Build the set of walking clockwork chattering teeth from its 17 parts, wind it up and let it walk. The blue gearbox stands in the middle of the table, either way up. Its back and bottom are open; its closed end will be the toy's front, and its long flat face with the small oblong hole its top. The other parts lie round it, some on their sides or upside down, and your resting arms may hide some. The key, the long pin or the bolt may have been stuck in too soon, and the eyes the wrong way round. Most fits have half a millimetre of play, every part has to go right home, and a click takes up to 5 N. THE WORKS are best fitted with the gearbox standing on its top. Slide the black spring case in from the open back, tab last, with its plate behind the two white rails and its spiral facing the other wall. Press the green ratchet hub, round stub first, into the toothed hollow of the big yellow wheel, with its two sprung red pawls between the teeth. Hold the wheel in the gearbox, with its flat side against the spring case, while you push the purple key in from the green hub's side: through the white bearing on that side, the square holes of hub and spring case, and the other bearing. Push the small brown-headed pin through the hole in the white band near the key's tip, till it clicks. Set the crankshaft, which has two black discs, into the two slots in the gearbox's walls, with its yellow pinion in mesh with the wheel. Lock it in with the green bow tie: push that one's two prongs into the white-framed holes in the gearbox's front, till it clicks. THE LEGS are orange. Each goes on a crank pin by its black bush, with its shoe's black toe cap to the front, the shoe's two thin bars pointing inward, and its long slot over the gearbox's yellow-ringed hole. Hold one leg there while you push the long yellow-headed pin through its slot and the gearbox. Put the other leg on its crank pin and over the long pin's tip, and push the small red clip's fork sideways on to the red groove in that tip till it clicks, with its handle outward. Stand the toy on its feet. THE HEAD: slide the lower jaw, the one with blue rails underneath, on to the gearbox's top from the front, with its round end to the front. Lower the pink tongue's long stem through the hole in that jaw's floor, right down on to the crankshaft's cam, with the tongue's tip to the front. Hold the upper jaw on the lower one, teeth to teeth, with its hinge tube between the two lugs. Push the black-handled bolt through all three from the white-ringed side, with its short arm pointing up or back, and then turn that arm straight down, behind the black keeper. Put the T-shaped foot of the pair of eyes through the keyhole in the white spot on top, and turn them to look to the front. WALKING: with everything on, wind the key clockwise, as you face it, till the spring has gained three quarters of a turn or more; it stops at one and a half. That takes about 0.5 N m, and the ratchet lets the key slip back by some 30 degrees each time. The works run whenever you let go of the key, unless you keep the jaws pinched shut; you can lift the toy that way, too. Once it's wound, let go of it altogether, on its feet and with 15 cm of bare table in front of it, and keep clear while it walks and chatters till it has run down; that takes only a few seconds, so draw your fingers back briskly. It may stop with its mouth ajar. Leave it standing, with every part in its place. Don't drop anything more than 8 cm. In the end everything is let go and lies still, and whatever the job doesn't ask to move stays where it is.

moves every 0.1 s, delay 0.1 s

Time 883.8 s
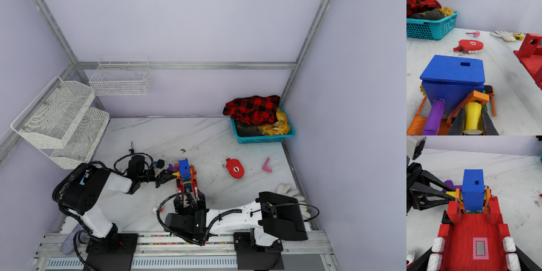C552 R484695321482547586598500520080 L469703345595526516518495402017

hold
hold
hold
hold
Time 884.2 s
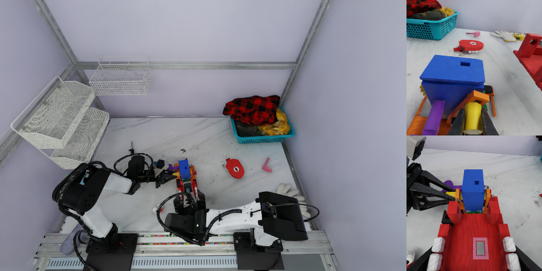C552 R484695321482547586598500520080 L469703345595526517519495402017

R498500509
R496500516
R495500520501501501490
R496500517
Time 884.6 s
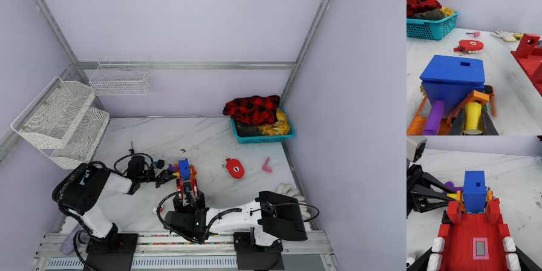C552 R484695323482547586598500520080 L469703345595526517519495402017

R496501513
R497500511
R497500511
R499501512
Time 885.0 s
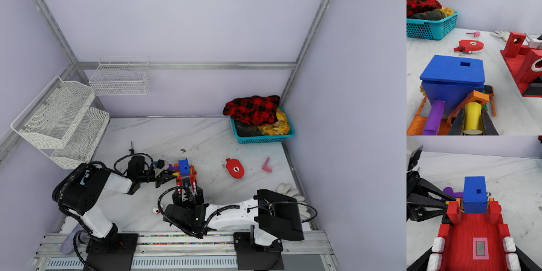C552 R482695327482546587598501520080 L469703345595526517519495402017

R498501511
R498501511
R498501510
R498500507
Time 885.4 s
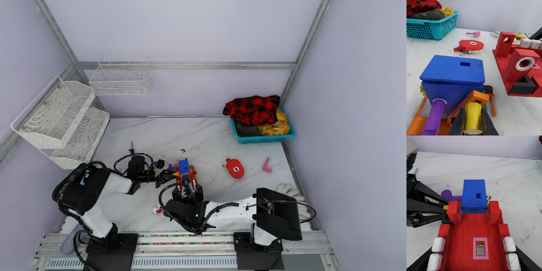C552 R482695330483546587598500520080 L469703345595526517519495402017

R499500504
R499500503
R500500503
R500500503
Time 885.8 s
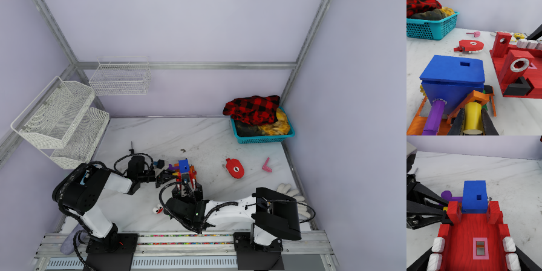C552 R482695331482546587598500520080 L469703345595526517519495402017

R501500502
hold
hold
hold
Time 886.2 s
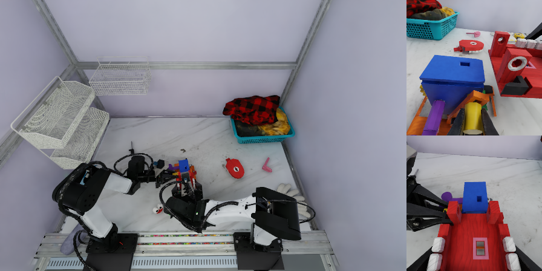C552 R481695331482546587598501520080 L469703345595526517519495402017

hold
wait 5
R499499504
R499499508502500499490
R498498510
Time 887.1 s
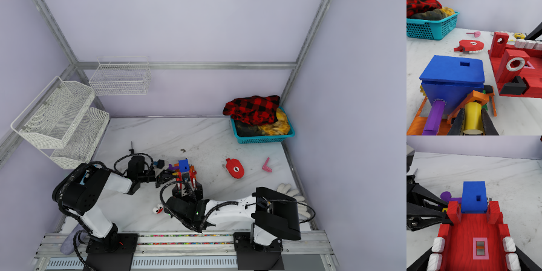C552 R482695332482546587598500520080 L469703345595526517519495402017

R497499509
R496500507
R496501505
R496505502499498500490
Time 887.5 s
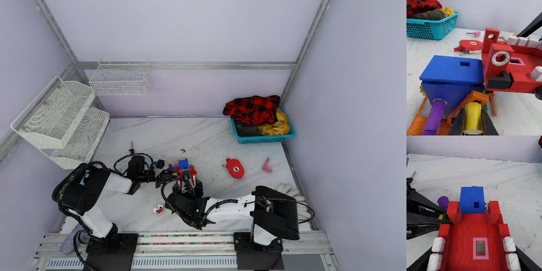C552 R482694335483545588598499519080 L469703345595526517519495402017

R497508501499498499490
R498509500 L500500499
R498508499498499498490
R498504502 L500500498500501500490
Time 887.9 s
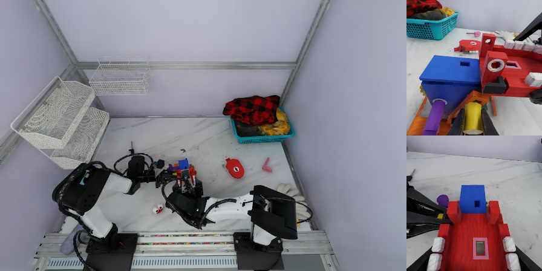C552 R482696335483546587598499520080 L469703345595526517519495402017

R498504504499499499490 L500500497
R497503507 L501500496499502500490
R497502508 L501500495499503500490
R496502508500500499490 L502501494499503499490
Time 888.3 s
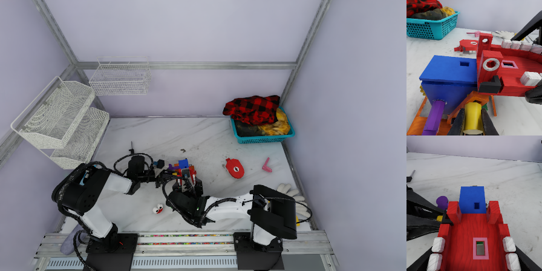C552 R482696336482546587598499520080 L469703345595526517519495402017

R497500509 L502501493499504499490
R497500509 L502501493499504499490
R497499510500501500490 L502501493499504499490
R497498511 L502501493499504499490
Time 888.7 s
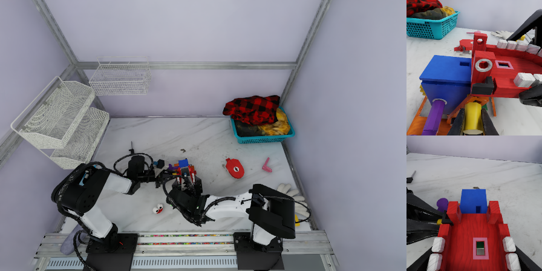C552 R481696338481545587598499521080 L469703345595526517520494402017

R497497511 L502501493499504499490
R498497508 L502501493499504499490
R499498506 L502501493499504499490
R499498505 L502501494499504499490
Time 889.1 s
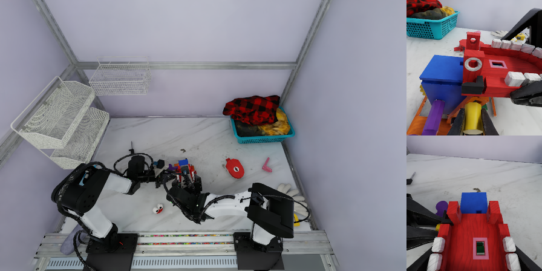C552 R480696340481546587598500521080 L469703345595526517519495402017

R499498505 L502501494499504499490
R499498504 L502500494499503499490
R499498503 L502500496
R499498502 L501500496
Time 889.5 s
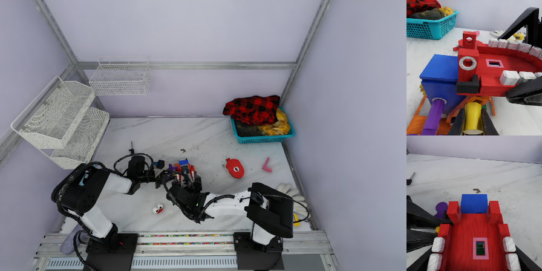C552 R480696340482546587598500521080 L469703345595526517518495402017

R499498502 L501500496
R500498501 L501500496
L501500496
L501500496
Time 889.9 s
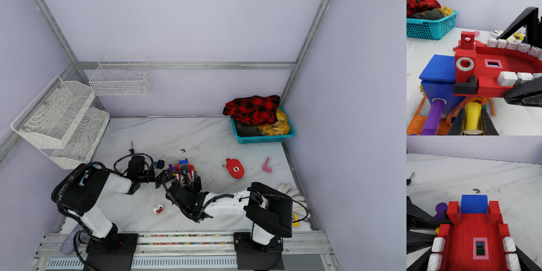C552 R480696341482546587598499520080 L469703345595526516518495402017

L501500496
L501500496
R499498506502502501490 L501500496
R498497512502503502490 L501501496
R498496516502503502490 L501501496
R497496517502502502490 L501501497
R498496516 L501501498
R497496516
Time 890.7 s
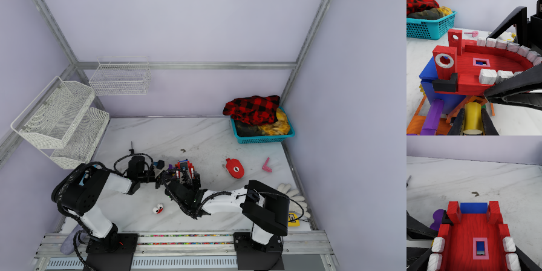C552 R479695344484545588598500518080 L469703344595526515517494402017

R497495518 L501500497500501500490
R497494518 L502500495500502500490
R498494516502500502490 L502501495
R499493512503501503490 L503501493499503500490
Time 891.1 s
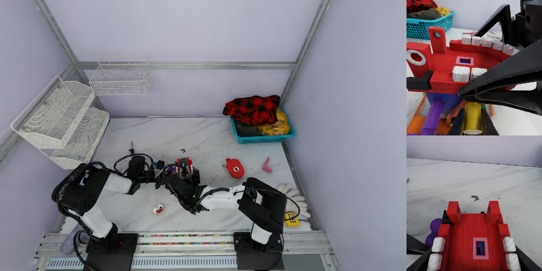C552 R479695349484545588598499518080 L469703343596525514516493402017

R499492512503501503490 L504501490499504499490
R499490512504502504490 L504502487498506499490
R500490512503502505490 L505502487498506499490
R500489513504503505490 L506502484498507499490
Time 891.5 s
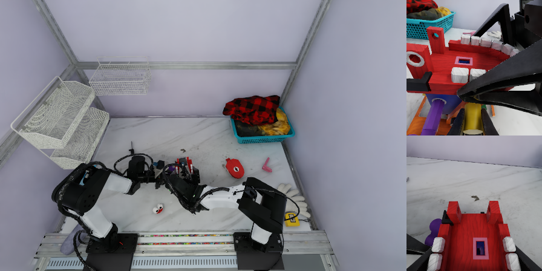C552 R479695349484545588598498519080 L469703343596525514516494402017

R500488514504503506490 L506502481497508498490
R500487514504503506490 L507502480497509498490
R500487514504503506490 L507502480497509498490
R500487514504503506490 L507502480497509498490
R500487514504503506490 L507502480497508498490
R500487514504503506490 L507502480497508498490
R500487514504504506490 L507502480497508498490
R500487514504503506490 L506502480496508498490
R500487514504503506490 L507502480496509498490
R500487514504503506490 L507502480496509498490
R500487514504503506490 L507502480496508498490
R500487514505503506490 L507502480496508498490
R500487514505503506490 L506502480496508498490
R500490510504503505490 L505502485497506499490
R500491508503503504490 L503501490498504499490
R500493506502503503490 L502501493498502500490
R500493506502503503490 L502501493
R500495504502503503490 L501501496499501500490
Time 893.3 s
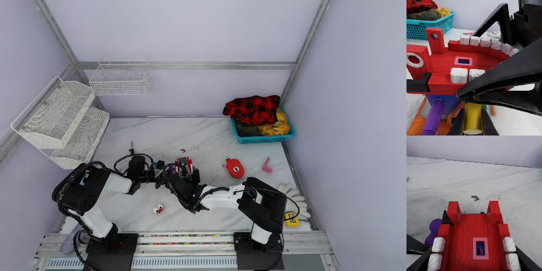C552 R479695349484546588598498519080 L469703344596525514516495401017

R501496502502503502490 L500501499499500500490
R501497501502503502490 L499500502499498500490
R501498499501502501490 L498500505500497501490
R501499498 L498500507500496501490
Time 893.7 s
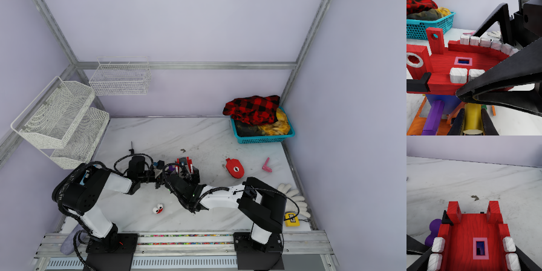C552 R479695349485546588598498518080 L469703344596525514516495401017

R501499498 L498500507500496501490
L498500507500496501490
L498500507500496501490
L498500507500496501490
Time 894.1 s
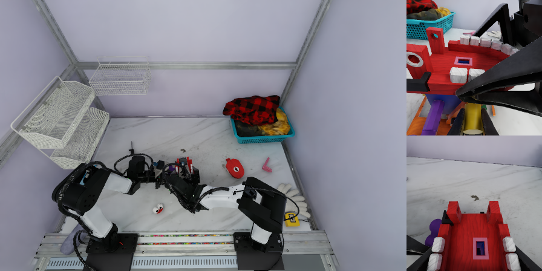C552 R479695349485546588598499518080 L469703344596525514516494401017

L498500507501496501490
L498500507501496501490
L498500507501496501490
L498500507501496501490
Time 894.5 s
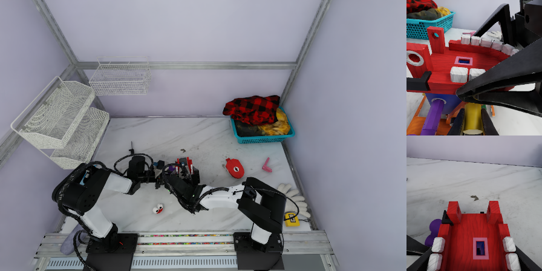C552 R479695349485545588599499517080 L469703343596525514516493401017

L498500507502497501490
L498500507502497501490
L498500506502497501490
L498500506502497501490
L498500506502497501490
L498500506502497501490
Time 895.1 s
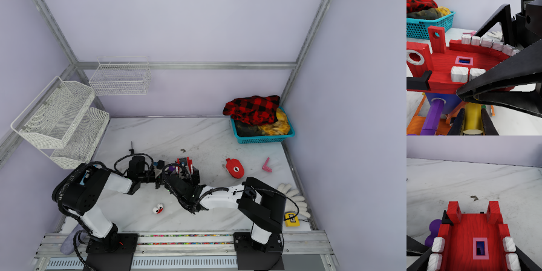C552 R479695349486545588599499517080 L469703343596525514516493402017

L499500504
L499500504
L499500503
L499499503
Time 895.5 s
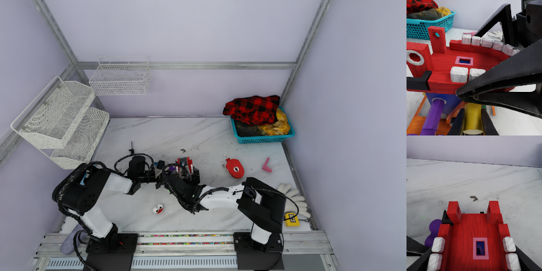C552 R479695349486545588599499516080 L470703344596525514517494402017

L499499503
L499499503
L499500503
L499500503
L499500503
L499500503
L499500502
R500500500500500499514 L499500502
R500500500500500499512 L499500502
R500500500500500499511 L499500502
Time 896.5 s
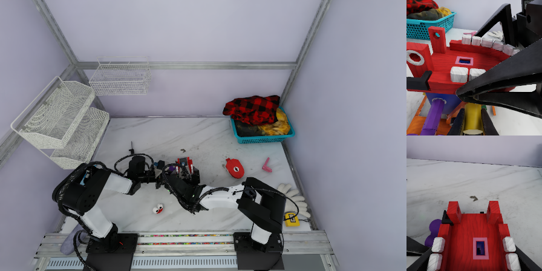C552 R479695349487544589599498515085 L470703344595526516517495402017

R497502499
R496503498498498500500
R496503498498498500500
R496503498498498500500
R496503498498498500500
R496503499498498500500
R497503499
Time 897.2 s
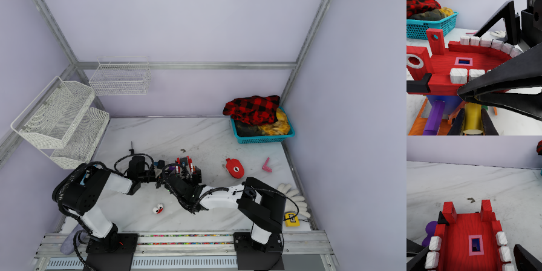C552 R480694349488543589599498514091 L469703345595526517519496402017

R497502499
R498501499
hold
hold
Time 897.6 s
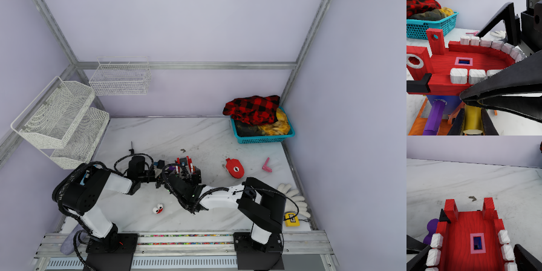C552 R479695349487545588599498515091 L469703345595526517519496402017

hold
hold
R501496491
R503491481
R504486472
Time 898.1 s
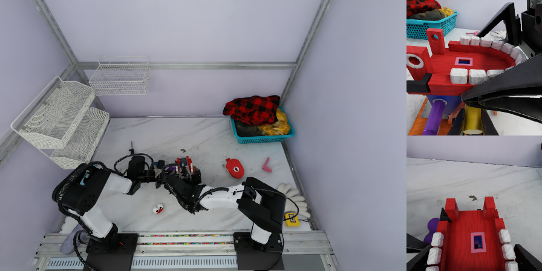C552 R479695348487546588599497516091 L469703345595526517519495402017

R508479469
R512475470502503502500
R514476470502504502500
R522478478500506501500
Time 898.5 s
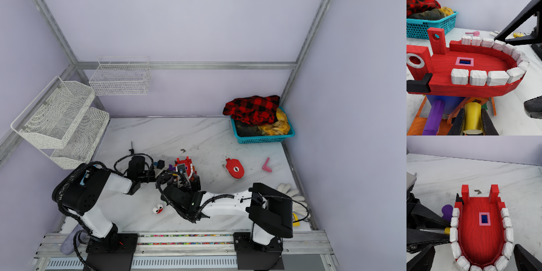C552 R478691337483547587598498520091 L469703345595526517518495402017

R529479486499508501500
R541483501497510501500
R548486510495511501500
R548491513494510500500
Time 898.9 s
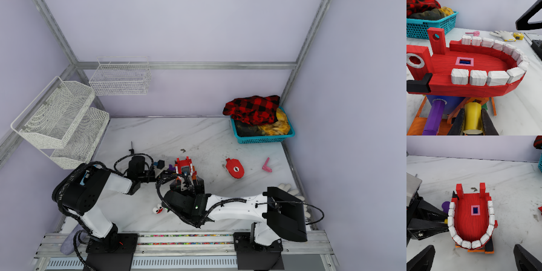C552 R484685333486549586599501515091 L469703345595526517518495402017

R549499514492510499500
R548506512490508499500
R550511512488507498500
R538511507491505498500
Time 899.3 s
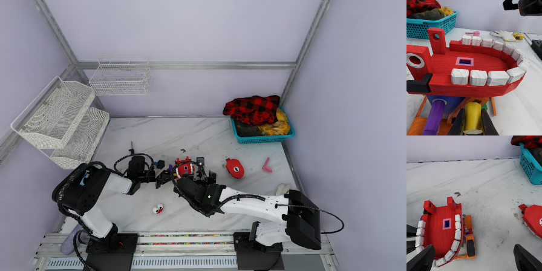C552 R498681340494554584600506503091 L469703345595526517518495402017

R535511505491504498500
R536514506490503498500
R545514510489505498500
R535511506491503498500
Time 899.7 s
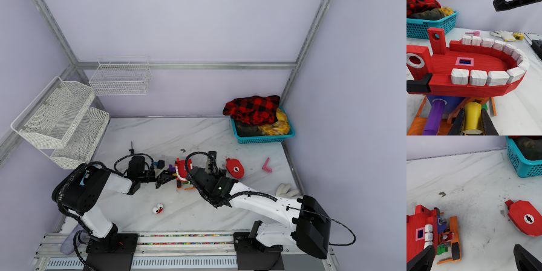C552 R509682344500561579600507494091 L469703345595526517518495402017

R531512504491502499500
R532515505490502499500
R541516510489504499500
R531512505491502499500
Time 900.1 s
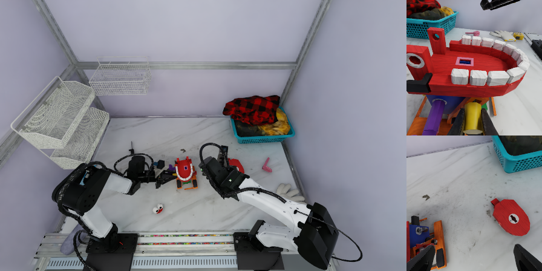C552 R520684349505567574599508486091 L469703345595526517518495402017

R528513504491501500500
R529515505490501500500
R538515509489503501500
R528512505492501500500
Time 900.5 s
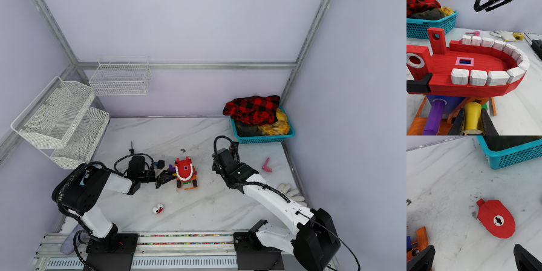C552 R532686352509573568597508478091 L469703345595526517518495402017

R524513505492500501500
R525514508491500501500
R534516512490503501500
R524511510492501501500
